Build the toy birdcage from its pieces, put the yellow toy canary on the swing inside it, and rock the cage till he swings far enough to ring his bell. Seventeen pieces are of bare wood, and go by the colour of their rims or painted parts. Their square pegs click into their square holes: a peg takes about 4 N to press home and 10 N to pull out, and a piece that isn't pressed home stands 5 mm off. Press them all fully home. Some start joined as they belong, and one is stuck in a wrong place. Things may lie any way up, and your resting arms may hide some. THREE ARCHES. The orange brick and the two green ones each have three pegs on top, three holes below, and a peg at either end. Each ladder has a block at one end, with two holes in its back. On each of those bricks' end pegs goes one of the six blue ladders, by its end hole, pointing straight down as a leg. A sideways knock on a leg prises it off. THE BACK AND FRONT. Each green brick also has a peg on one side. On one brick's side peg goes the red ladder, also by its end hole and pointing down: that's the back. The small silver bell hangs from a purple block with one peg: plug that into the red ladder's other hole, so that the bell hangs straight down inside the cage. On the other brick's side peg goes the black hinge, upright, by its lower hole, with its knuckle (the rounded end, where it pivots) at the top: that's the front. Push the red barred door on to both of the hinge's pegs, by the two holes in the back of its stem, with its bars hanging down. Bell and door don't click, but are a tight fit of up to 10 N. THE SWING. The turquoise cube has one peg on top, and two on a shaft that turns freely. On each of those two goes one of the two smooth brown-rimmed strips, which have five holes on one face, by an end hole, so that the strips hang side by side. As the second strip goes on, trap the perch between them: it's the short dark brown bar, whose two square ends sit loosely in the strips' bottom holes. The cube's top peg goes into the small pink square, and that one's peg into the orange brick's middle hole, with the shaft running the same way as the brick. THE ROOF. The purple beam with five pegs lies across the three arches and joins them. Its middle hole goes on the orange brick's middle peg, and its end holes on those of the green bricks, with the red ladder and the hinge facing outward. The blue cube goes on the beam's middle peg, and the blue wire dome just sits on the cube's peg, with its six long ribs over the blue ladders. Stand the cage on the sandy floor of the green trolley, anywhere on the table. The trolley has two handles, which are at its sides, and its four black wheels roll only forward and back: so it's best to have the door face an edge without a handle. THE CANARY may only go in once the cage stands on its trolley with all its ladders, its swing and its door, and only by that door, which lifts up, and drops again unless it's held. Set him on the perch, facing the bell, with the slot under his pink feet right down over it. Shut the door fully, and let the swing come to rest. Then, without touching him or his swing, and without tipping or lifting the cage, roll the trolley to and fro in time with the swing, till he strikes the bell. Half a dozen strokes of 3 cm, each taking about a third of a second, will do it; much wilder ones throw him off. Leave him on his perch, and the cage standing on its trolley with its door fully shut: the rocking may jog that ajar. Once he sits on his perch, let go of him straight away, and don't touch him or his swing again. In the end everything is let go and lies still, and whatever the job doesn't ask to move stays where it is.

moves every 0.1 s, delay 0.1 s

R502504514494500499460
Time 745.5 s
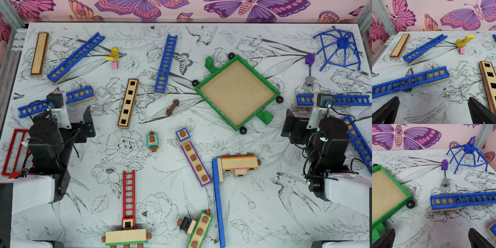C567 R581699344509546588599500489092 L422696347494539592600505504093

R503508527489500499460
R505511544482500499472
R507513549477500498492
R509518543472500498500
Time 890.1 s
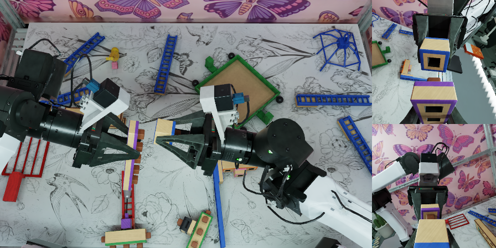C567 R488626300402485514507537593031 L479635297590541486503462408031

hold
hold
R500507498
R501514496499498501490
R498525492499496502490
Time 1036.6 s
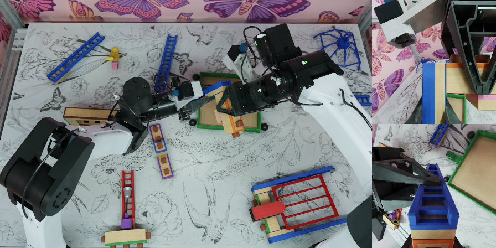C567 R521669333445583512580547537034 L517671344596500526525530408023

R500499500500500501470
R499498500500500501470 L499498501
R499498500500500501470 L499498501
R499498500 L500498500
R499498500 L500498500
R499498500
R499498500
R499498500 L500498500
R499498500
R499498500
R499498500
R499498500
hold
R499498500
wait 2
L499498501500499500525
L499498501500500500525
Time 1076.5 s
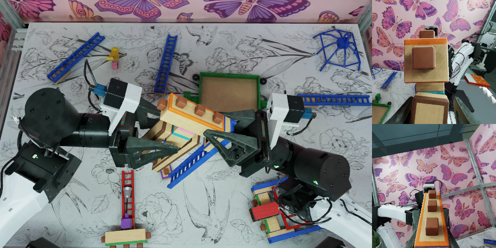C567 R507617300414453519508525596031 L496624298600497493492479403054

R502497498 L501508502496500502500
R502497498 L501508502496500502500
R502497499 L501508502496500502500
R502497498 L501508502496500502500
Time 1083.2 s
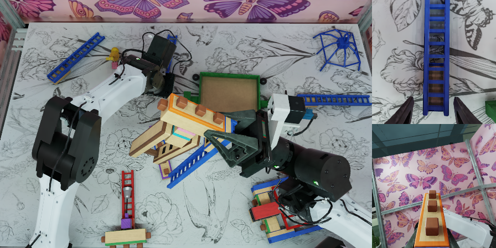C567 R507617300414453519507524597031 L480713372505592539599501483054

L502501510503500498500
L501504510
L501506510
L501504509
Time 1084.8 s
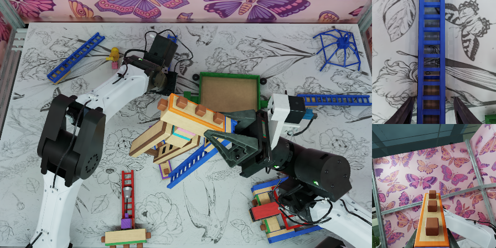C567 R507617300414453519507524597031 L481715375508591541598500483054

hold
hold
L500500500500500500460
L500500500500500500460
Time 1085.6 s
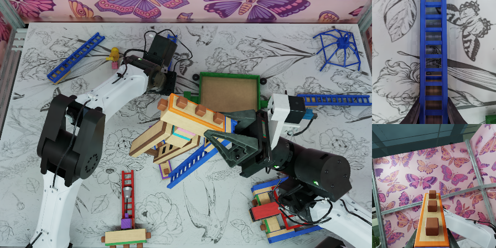C567 R507617300414453519507524597031 L481715375508591541598500483031

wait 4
R501513501504503496490 L500496500
R501525503508506492490 L500492500
R502542504514510486490 L500477497499499498490
R502552504518512482490 L500463494498497496490
R501557504522513480490 L500449478491490487490
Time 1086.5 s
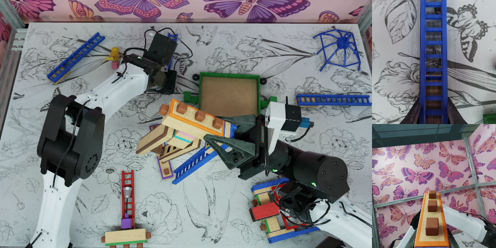C567 R508624301412458522516517597031 L482714375508591541598499483031

R501558503524513479490 L499437465486482479490
R500551503523511481490 L499427453482476472490
R500547504521510482490 L499423448480473470490
R499532503515506487490 L501428442476472470490
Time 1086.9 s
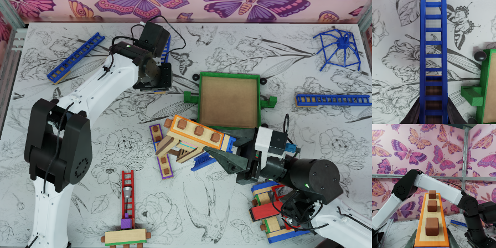C567 R509640302408471528530494595031 L481700368518593531598481499031

R499518501510503492490 L501438436472473471490
R499508500506500496490 L501445432469474473490
R500506499503499497490 L501446431468474474490
R499506499 L500445429467474475490
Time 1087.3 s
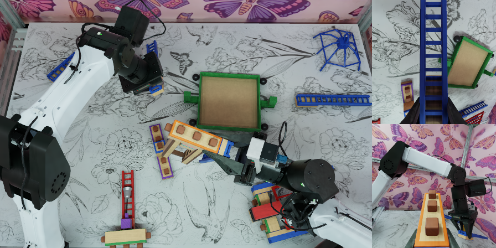C567 R509645303408475529534483592031 L481681355537591518586459530031

R499506499 L500446427466474476490
R499505498 L500446427465475478490
R499504499 L500447427464476479490
R500502498 L500448427463477480490
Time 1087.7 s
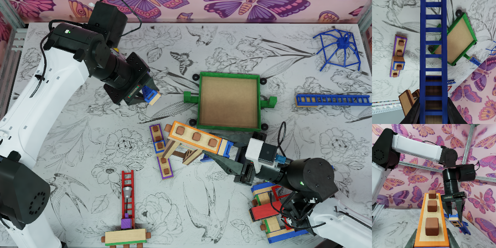C567 R509646303407476529533481592031 L480665339553584505565455561031

L499448426462477480490
L502452429462479482490
L506456432464481483490
L515472446472487488490
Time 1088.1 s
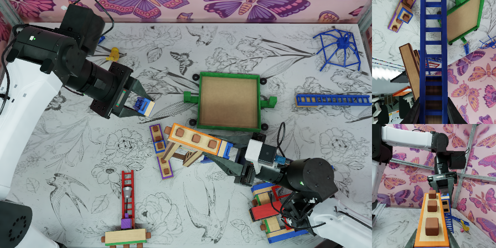C567 R509647302407477528532481593031 L479650323567574496543466584031

L522487459480492492490
L519495473486496496490
L513497482491498497490
L505495488494498497490
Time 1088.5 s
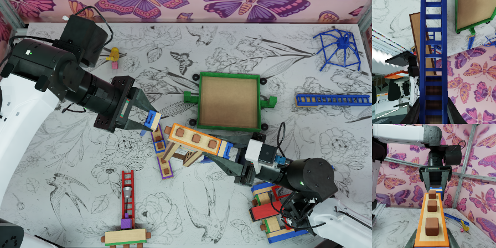C567 R509647302407477528532481593031 L484647314572569490534478592031

L502496488495499498490
L501496488495499498490
L501496487495500498490
L500496488496500498490
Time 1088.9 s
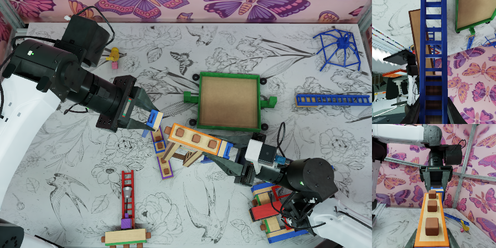C567 R509647302407477528532481593031 L485647314573568490532480593031

L500495489
L500496492
L500498495
L500501498
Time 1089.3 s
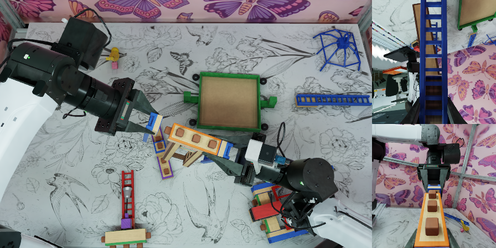C567 R509647302407477528532481593031 L485645311574566488532481593031

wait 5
L503502500
L506502499502500500490
L507502499
L505500501
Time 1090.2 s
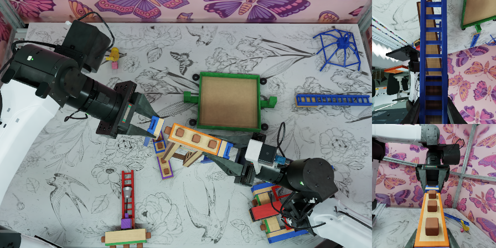C567 R509647302407477528532481593031 L486646310573566486533483593031

L502497504503499499490
L500497504503499500490
L500498504503499500490
L499498504503499500490
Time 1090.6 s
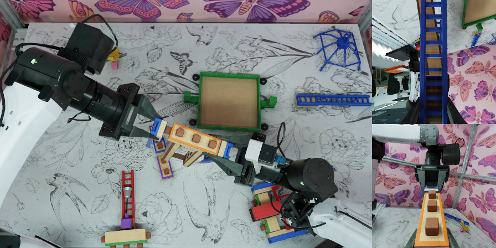C567 R509647302407477528532481593031 L486646309574566486533483593031

L499498504503499500490
L499498503
L499499502
L499500502
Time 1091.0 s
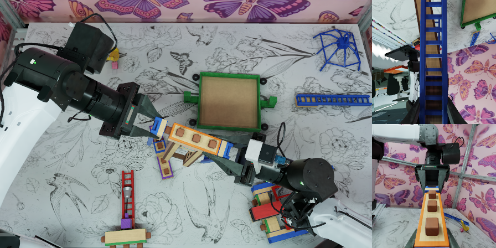C567 R509647302407477528532481593031 L487646310574566487532481593031

hold
hold
hold
hold
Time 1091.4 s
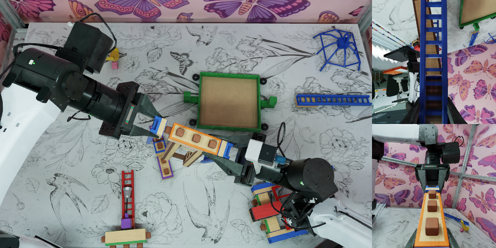C567 R509647303407477528532481593031 L487646310574566488532480593031

hold
L501500500
L502501500
hold
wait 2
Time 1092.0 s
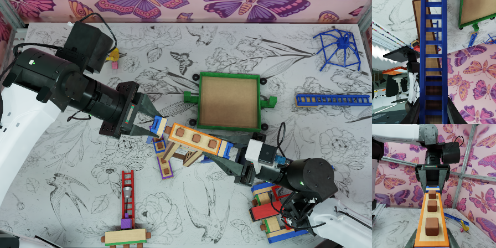C567 R509647303407477528532481593031 L487646310574566489532480593031

hold
L503501499
L504501498
L503500499
L502500499
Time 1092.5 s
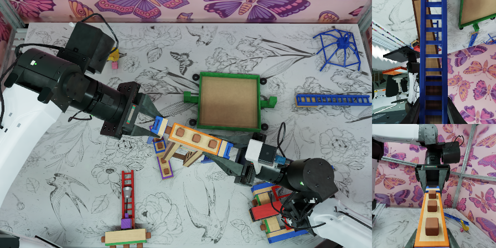C567 R509647303407477528533481593031 L487646310574567489532481593031

L502500499
hold
hold
hold
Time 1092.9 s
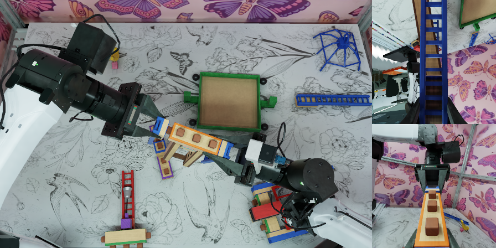C567 R509647303407477528533481593031 L488646310574567489532481593031

hold
R498498501 L502500499
R497498501 L505500498499501499490
R496497501 L510497495498503496490
R494495502501500501490 L514495491497504494490
R494494501 L516493489496506492490
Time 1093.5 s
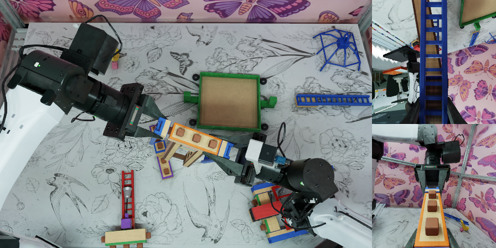C567 R509647303407477528533481593031 L488646310574566488532480593031

R493493501501499501490 L519491486495507490490
R494493501 L517490487495507490490
R494494502 L515491488495506491490
R494494502 L515491488495506491490
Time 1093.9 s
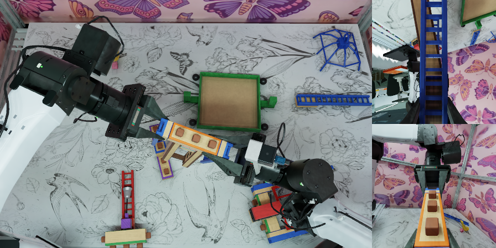C567 R509647302407476528533481593031 L489646309574566488533480592031

R494494502 L515491488495506491490
R495495502 L511494492497504494490
R496497503 L506496496498502496490
R497498503500500500490 L501499499499500499490
R498499503 L498500501500499500490
R499499503 L496500503501498501490
R500499503500501500490 L494501504501498503490
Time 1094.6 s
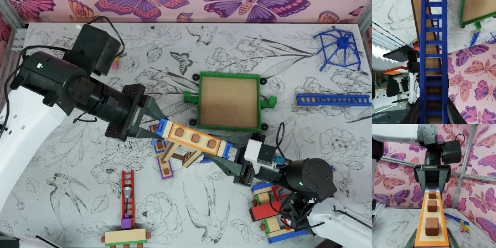C567 R508647303407477528533481593031 L489647309574566488533481593031

R500500503 L492502506502497504490
R500500503 L492502506502497504490
R500500503 L493502505502497504490
R500500503 L494501504502498503490
R500499503 L496500502501499502490
R499498502 L499499501500500501490
R499497502 L501498499500500499490
R499497502
R499497502 L499499501
R499498502 L499499501
R499498503 L499499501
R499498503 L499499502
R500498503 L499499502
R500499502
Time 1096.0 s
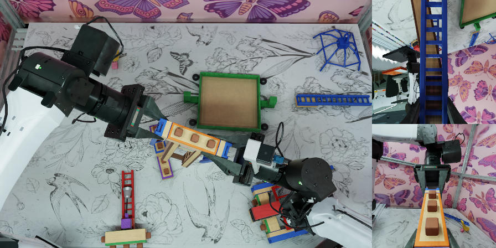C567 R508647303407477528532481593031 L489646309574567489532480593031

R500499502
hold
hold
hold
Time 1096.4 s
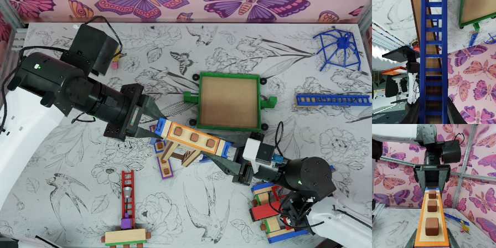C567 R508647303407477528533481593031 L489646310574566489531480593031

hold
L501500500500501500525
L501500500500501500525
L501500500500501500522
R500502497
R500504494500496499490
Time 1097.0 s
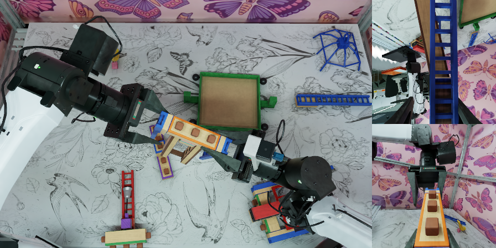C567 R508646305408476531536482591031 L489646310574566489531480593054

R499504494500496499490
R499504494500497499490
R499503495500497499490
R500503497
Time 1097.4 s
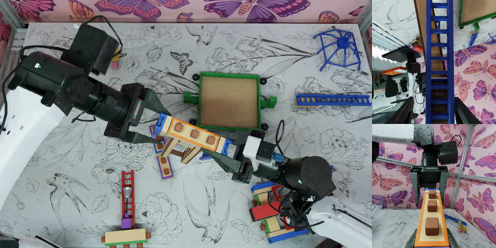C567 R508646304408476530535481592031 L489646310574566489532480593054

R501503497
R501502498
R501502499
R501502499
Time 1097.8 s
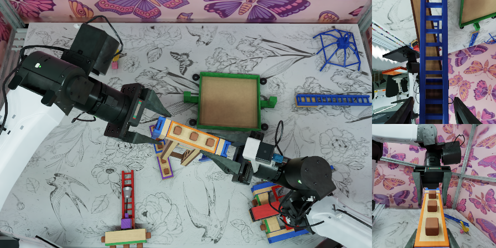C567 R508646303407477528532481593031 L489646310574567489532480593054

hold
hold
hold
hold
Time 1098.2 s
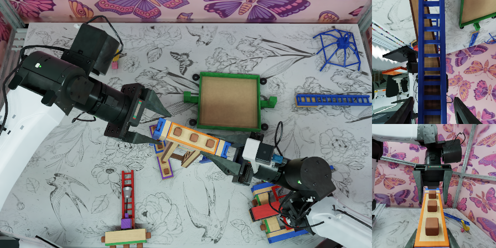C567 R508647303407477528532482593031 L489646310574567489532480593054

hold
R504499500500502500490
R507499499
R511500499500504500490
R513503501499505499490
R514507502497505499490
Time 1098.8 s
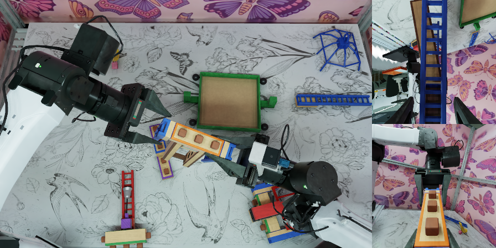C567 R510645301408475529534479592031 L489646310574566489532480593054

R514508503496506498490
R518509505496507498490
R522509507496509498490
R529509520495513498490
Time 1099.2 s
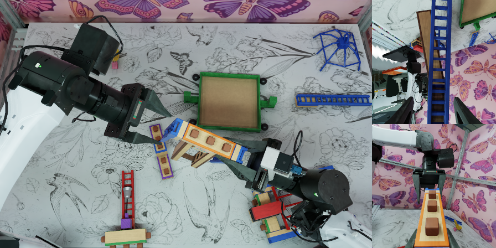C567 R516644301410474534540479589031 L489646310574566489532480593054

R533510532495516498490
R529510545494516498490 L488491502
R522510551494514498490 L476482504
R514505547497510499490 L470487506504503506500
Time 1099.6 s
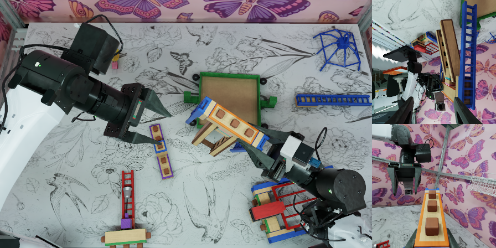C567 R527647310417476551555481581031 L488645310574566488533480592054

R510495543501508500490 L467499506508505513500
R506486526505505501490 L480528502515510524500
R503484513506502501490 L489550502521513532500
R501487505505501501490 L495563506527515538500
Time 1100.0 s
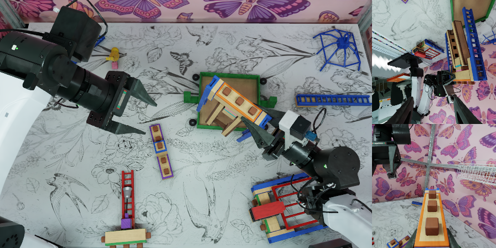C567 R531650322421480558562484577031 L482644313567574492540474588054

R500491505504501501490 L496563514532514539500
R500492505 L494557524538513538500
R500493505 L494553530541512537500
R500494505 L495553530542512537500
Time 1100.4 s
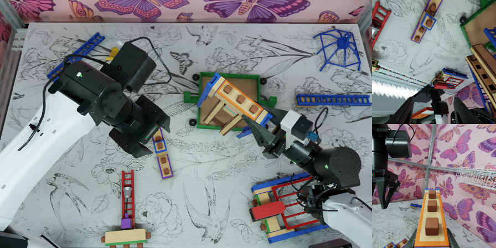C567 R531648322422478558562483577031 L485665310535594500567475570054

R500496503 L496552530542512537500
R500499503 L494551527542512536500
L493550525542512536500
L491546520542511535500
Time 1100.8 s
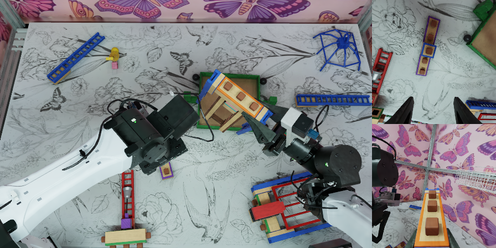C567 R531647323422476558562482576031 L487685311505596528587482545054

L490539516543512534500
L488527524536508525500
L487519534530504516500
L489505534522500508500
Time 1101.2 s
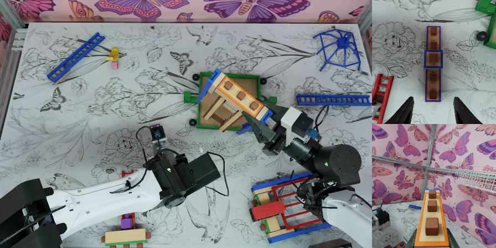C567 R531647323422476558562482576031 L486702310486582556597499525054

L490497526516498505500
L492492518512498503500
L491493512509498504500
L489495510507497504500
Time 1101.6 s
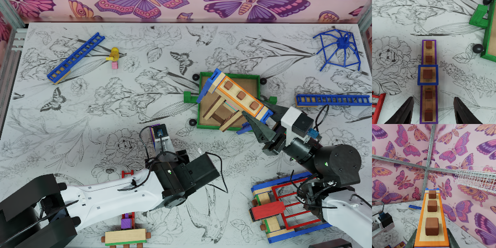C567 R531647323422476558563482576031 L486704315486576564597497523054

L487496508506497505500
L488497507505497504500
L490498504504498504500
L494499502502499502500
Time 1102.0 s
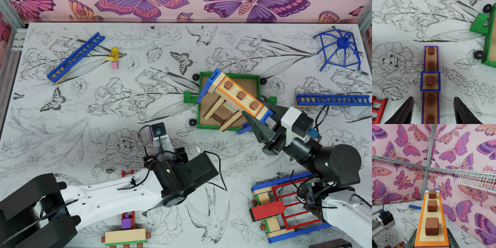C567 R531647323422476558563482576031 L484703317484572567597499525054

L498499501
hold
hold
hold
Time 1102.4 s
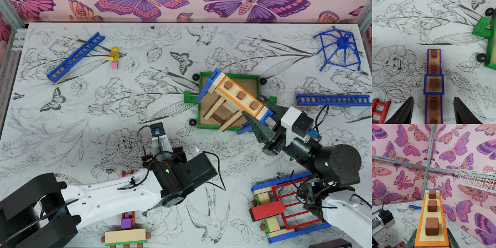C567 R531647323422476558563482576031 L483702318482571568597500526054

L500503503
L499506506
L498510509
L498513509
L499515509
L501514509
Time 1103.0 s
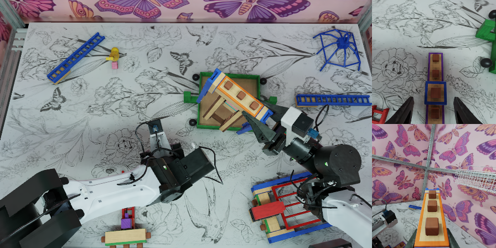C567 R531647323422476558563482576031 L481704321481570569596500527054

L502514509
L503514509
L502514509
L503514508
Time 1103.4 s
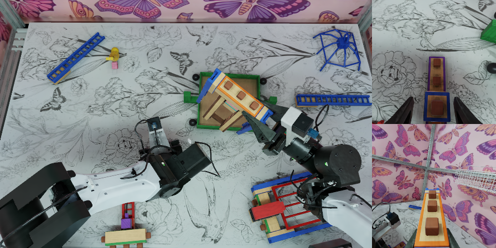C567 R531647323422476558563482576031 L480708324480570569596501527054

L503515508499502498500
L504515508498502498500
L504512505498502498500
L505511505498502497500
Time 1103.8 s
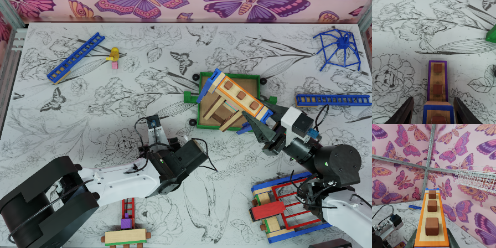C567 R531647323422476558563482576031 L479711327479569569596501527054

L505510504498502497500
L505511504498502497500
L504512504497502498500
L504512504497502498500
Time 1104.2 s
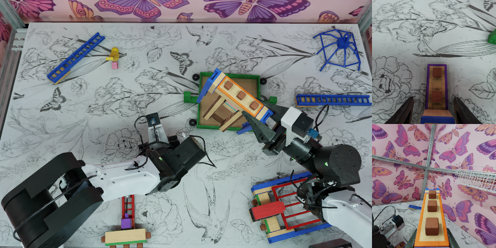C567 R531647323422476558563482576031 L479712329480569570596501527054

L504512504498502498500
L505510503498502497500
L506508501498502497500
L506506499498502497500
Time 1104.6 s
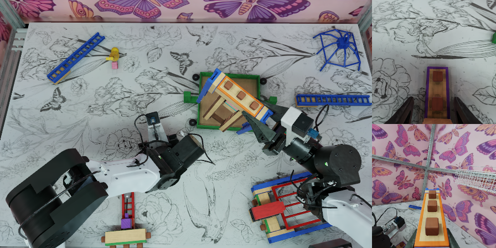C567 R531647323422476558563482576031 L478714331480569570596501527054

L505506499497502498500
L505506498497502498500
L505506498497502498500
L504505498498501498500
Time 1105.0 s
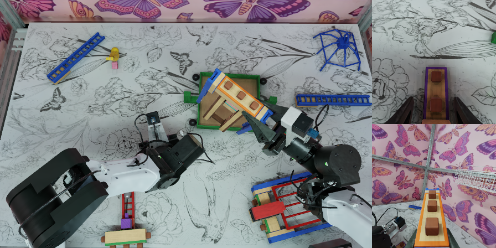C567 R531647323422476558563482576031 L479715331481570569596500526054

L503503499
L502501499
hold
hold
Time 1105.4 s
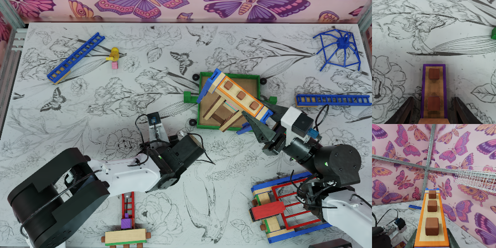C567 R531647323422476558562482576031 L480716331482571568597500526054

hold
L500500500500500500460
L500500500500500500460
L500500500500500500464
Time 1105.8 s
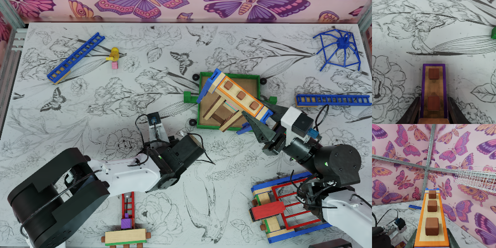C567 R531647323422476558562482576031 L480716331482571568597500526034

L500500500500500500470
L500500500500500500470
L500500500500500500470
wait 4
L500495500
L500491500
L502476499
L504462499499501501490
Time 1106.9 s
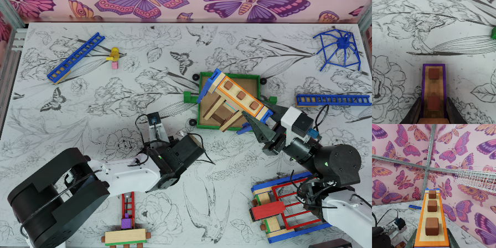C567 R531647323422476558563482576031 L480716330482571568597500526031

L512443495497503502490
L520429493497505502490
L521425485495506504490
L514428476493507506490
